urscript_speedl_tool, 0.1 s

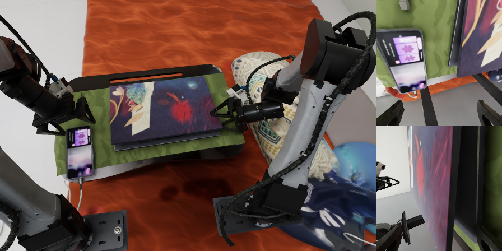R 144 648 337, -89 46 -1, 46 89 -2, 92. L -266 577 267, 36 93 -9, 91 -33 25, 93. Camera 706, 6 90 43, 100 -7 0

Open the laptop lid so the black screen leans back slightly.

speedl(in_tool([0.030, -0.042, -0.034, 0.01, 0.17, -0.07]), a=5) # right
rq_move(0) # right
speedl(in_tool([0.000, 0.000, 0.000, 0.00, 0.00, 0.00]), a=5) # left
rq_move(0) # left
